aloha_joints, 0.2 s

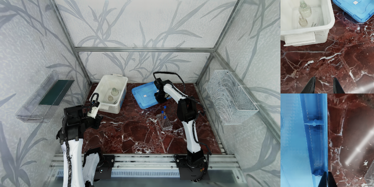R joints 22 134 119 -70 0 86, 441 -129 67, 7 4 -100, -90 -43 -8, 2. L joints 14 41 58 -67 23 25, 196 283 252, 67 -24 -70, -34 -94 -1, 26. Camera -144 33 884, 64 0 -77, 0 -100 0
[0.250, 0.717, 1.019, -1.165, 0.409, 0.442, 0.28, 0.383, 2.333, 2.079, -1.225, -0.008, 1.496, 0.03]

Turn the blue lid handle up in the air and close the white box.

[0.250, 0.717, 1.019, -1.165, 0.409, 0.442, 0.28, 0.382, 2.328, 2.077, -1.215, -0.011, 1.494, 0.00]
